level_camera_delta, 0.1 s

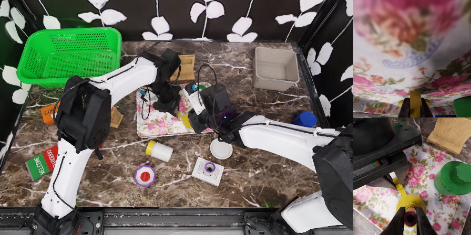R 62 644 347, -40 72 56, 81 0 59, 15. L 3 694 375, 35 92 -16, 41 0 91, 12. Camera 719, 1 89 45, 100 -1 0

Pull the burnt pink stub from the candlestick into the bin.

R500483501502500501489 L498503499500500501488
